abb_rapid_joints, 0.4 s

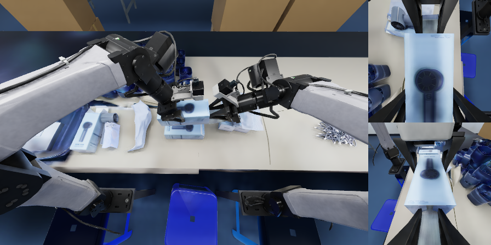R joints 15 89 65 -40 -56 -60, 289 -83 184, 1 87 -50, 100 -2 0, 32. L joints -36 102 96 -64 24 49, 288 20 192, 1 -50 -87, -100 -1 0, 70. Camera 51 7 555, 46 1 -89, 1 -100 -1
T_ROB_R: MoveAbsJ [15.2,89.1,65.3,-40.3,-55.6,-60.5], vmax, fine, tool0;
T_ROB_R: g_MoveTo 32.3;
T_ROB_L: MoveAbsJ [-36.0,101.9,96.0,-64.0,24.2,49.0], vmax, fine, tool0;
T_ROB_L: g_MoveTo 70.3;

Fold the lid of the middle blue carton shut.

T_ROB_R: MoveAbsJ [5.1,90.0,75.2,-64.9,-58.1,-78.4], vmax, fine, tool0;
T_ROB_R: g_MoveTo 31.9;
T_ROB_L: MoveAbsJ [-36.1,101.8,95.4,-63.4,24.5,49.1], vmax, fine, tool0;
T_ROB_L: g_MoveTo 67.5;
